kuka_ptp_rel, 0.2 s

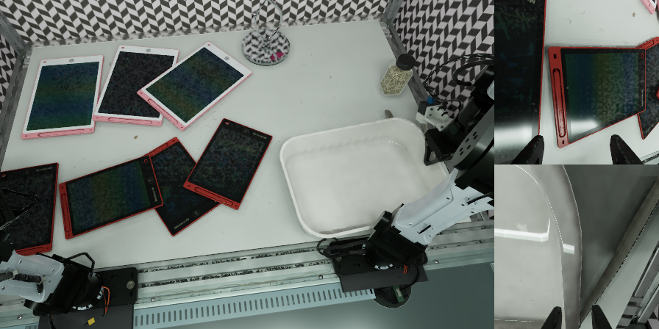R joints -44 92 59 -60 1 -50, 183 -480 60, -5 2 -100, 12 -99 -3, 23. L joints 64 80 47 -70 37 52, 165 406 98, 46 -44 -77, 13 -82 55, 49. Camera -109 -5 704, 46 -6 -89, -13 -99 0

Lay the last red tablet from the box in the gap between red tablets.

R: PTP_REL {A1 -0.10, A2 -0.30, A3 0.35, A4 -0.35, A5 0.09, A6 0.01}
R: GRIP(42.3)
L: PTP_REL {A1 -0.11, A2 -1.39, A3 2.59, A4 -3.59, A5 0.08, A6 -0.12}
L: GRIP(49.6)
